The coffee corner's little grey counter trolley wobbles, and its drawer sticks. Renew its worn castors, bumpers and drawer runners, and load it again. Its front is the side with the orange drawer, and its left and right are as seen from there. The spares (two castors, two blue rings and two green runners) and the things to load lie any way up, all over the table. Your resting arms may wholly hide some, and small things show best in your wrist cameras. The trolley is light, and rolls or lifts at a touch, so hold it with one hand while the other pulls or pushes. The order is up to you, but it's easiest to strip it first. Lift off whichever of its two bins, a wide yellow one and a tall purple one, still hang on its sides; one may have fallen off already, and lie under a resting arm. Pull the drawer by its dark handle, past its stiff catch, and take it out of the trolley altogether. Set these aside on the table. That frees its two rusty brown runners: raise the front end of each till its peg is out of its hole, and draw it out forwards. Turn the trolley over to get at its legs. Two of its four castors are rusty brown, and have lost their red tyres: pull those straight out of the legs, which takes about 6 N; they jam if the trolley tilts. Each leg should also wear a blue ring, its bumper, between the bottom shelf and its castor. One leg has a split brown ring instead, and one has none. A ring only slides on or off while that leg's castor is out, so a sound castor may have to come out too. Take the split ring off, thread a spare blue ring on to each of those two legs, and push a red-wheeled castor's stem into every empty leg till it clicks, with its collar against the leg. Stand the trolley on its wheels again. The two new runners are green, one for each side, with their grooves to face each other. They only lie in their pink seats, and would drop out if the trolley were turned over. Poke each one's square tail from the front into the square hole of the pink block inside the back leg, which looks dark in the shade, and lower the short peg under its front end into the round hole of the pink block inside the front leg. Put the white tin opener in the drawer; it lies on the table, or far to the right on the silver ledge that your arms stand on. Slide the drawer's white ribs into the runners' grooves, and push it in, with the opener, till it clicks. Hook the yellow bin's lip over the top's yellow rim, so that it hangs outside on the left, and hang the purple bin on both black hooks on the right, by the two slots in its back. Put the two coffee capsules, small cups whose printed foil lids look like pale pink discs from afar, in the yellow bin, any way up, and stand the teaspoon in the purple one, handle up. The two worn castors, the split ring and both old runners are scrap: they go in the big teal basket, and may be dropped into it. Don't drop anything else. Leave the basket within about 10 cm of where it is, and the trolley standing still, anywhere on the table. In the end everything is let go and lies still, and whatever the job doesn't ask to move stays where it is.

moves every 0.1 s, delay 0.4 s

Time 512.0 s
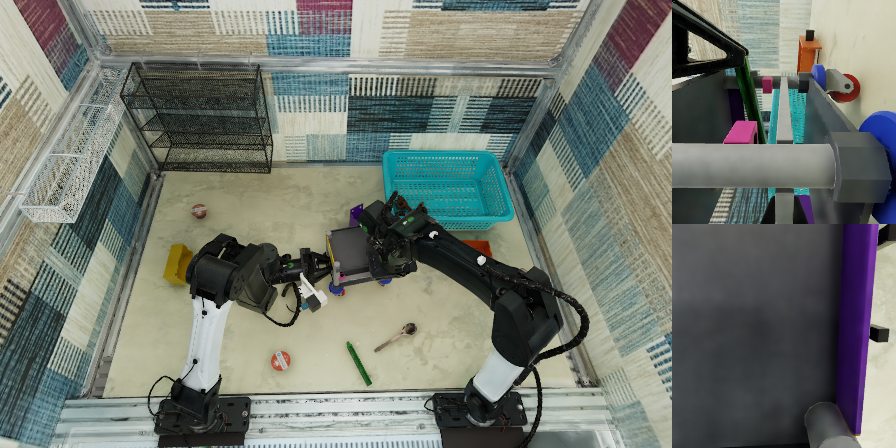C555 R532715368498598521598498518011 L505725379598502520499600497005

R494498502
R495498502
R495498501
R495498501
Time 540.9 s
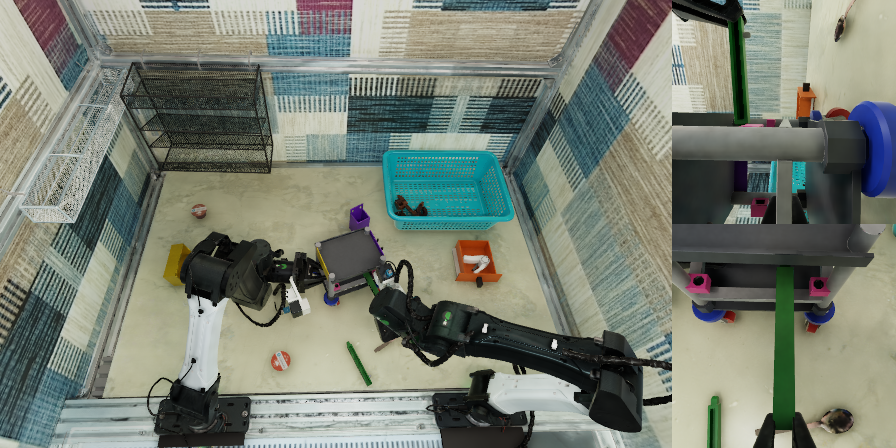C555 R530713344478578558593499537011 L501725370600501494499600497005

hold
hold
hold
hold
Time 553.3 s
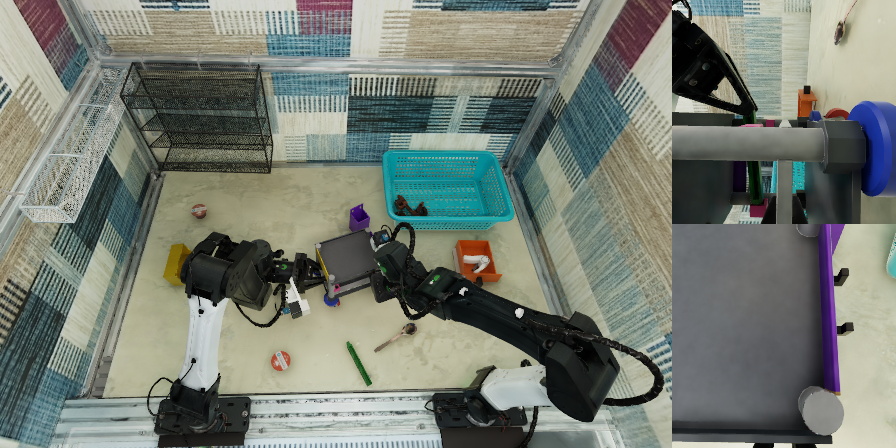C555 R528715365475577559593502537011 L501724369600500493499600499005

R501508500504499500490 L500500502
R501506500
R501507500
R501506500
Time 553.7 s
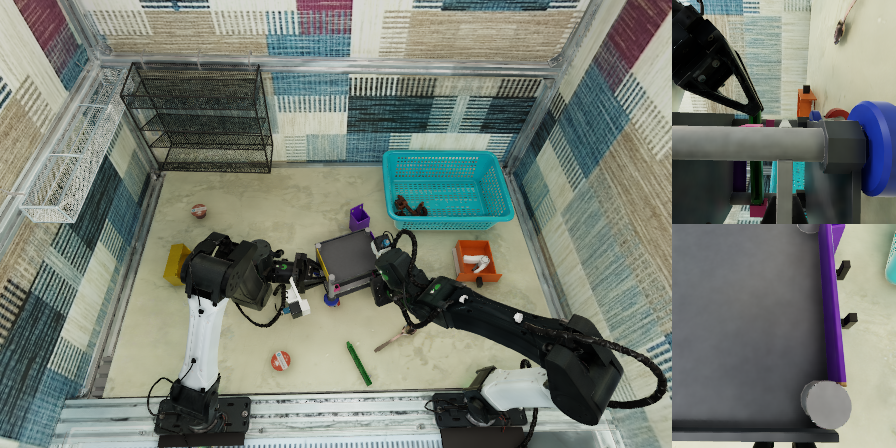C555 R528717366473573563593502537011 L501725369600501493499600498005

R501506500
R501506500
R501505499
R501504499
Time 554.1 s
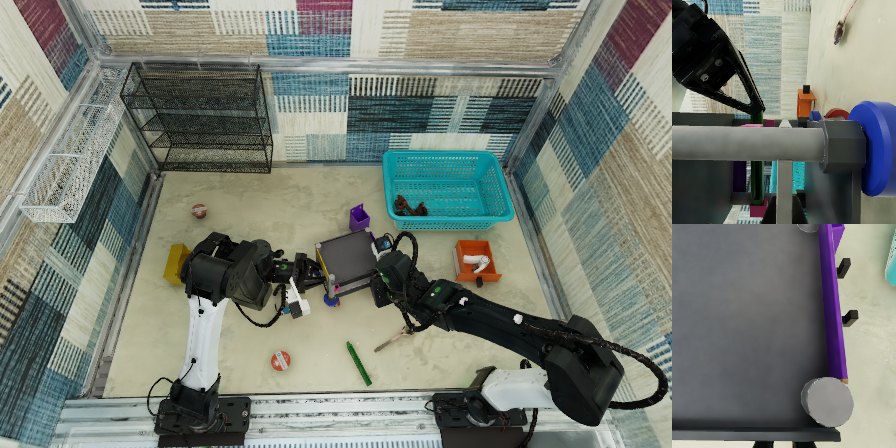C555 R528717366473572564593502537011 L501725369600501493499600498005

R501503498
R501503498
R501503498
R501503498
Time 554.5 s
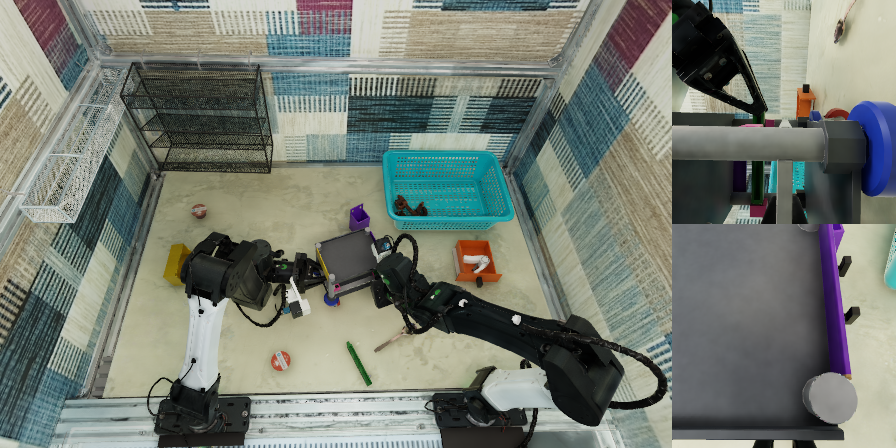C555 R528718366473571565593501537011 L501725369600501494499600497005

R501503498
R500502498
R501502498
R500502498
R500502498
R501502498
R501502498499499499514
R501502498499499499508
R501502498499499499507
R501504498
R501506498
R501506498
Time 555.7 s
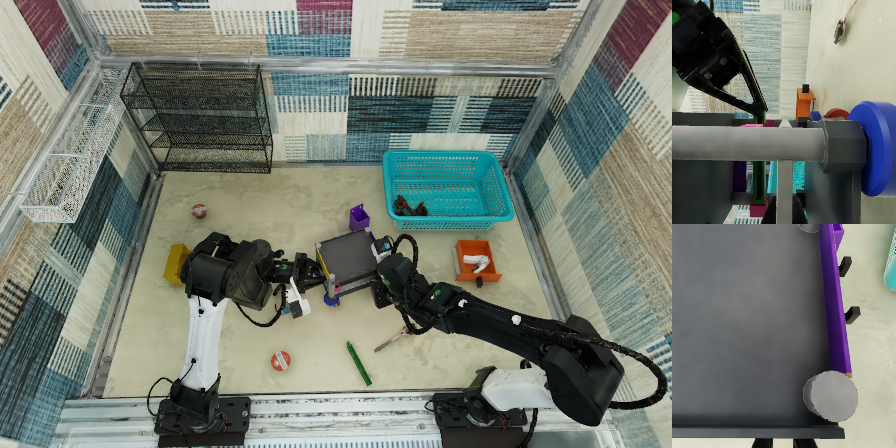C555 R528718366472570566593501538021 L501725369600501494499600497005

R501505498
R505502489
R508499480
R506502468496500498512
R505507462494501497512
R501517460491502495507
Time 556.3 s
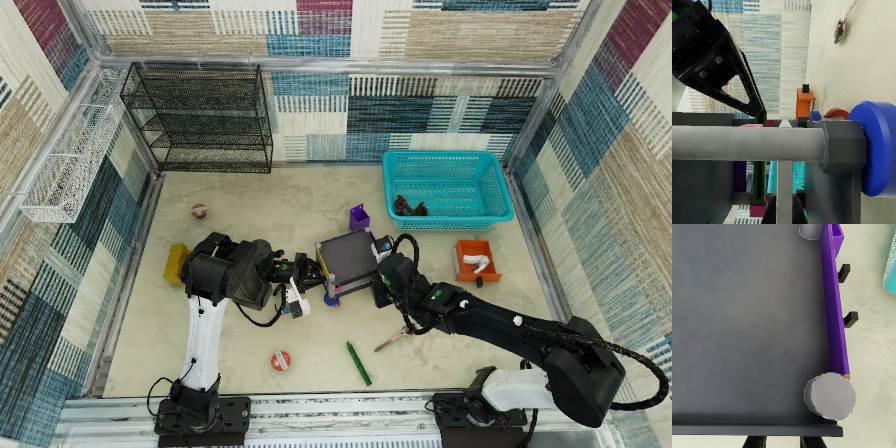C555 R528717366472570566592501538020 L501725369600501494499600497005

R501525459489503493500
R502524465489504493500
R502525466489505492500
R501526466489505491500
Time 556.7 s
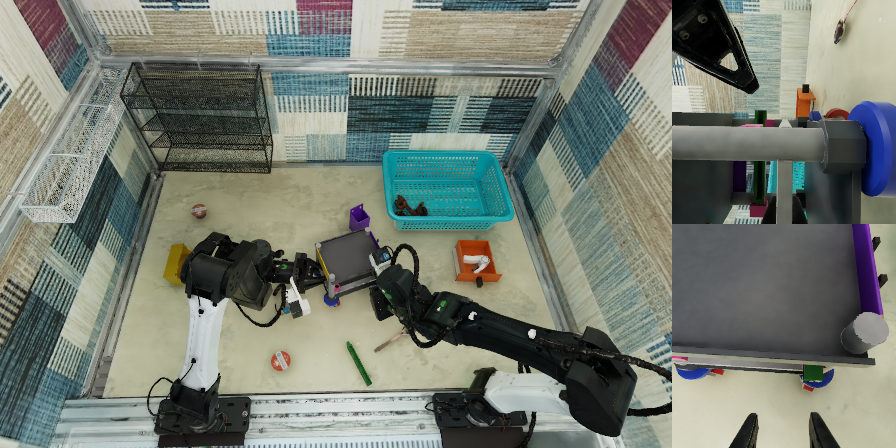C555 R525717355469572562590502544031 L501725369600501494499600497005

R499522469490505492500
R497518470491505493500
R495514472492506495500
R494512473493505495500
